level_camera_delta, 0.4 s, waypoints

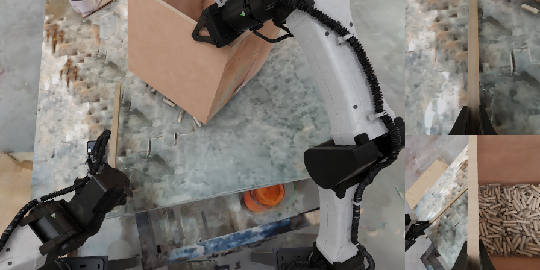R 4 440 390, -65 72 22, 58 29 76, 10. L -206 674 169, -4 74 67, 100 2 5, 14. Camera 741, 2 93 37, 100 -2 0

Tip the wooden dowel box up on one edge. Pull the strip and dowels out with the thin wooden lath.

R497495499501500501490 L501498501501500499486
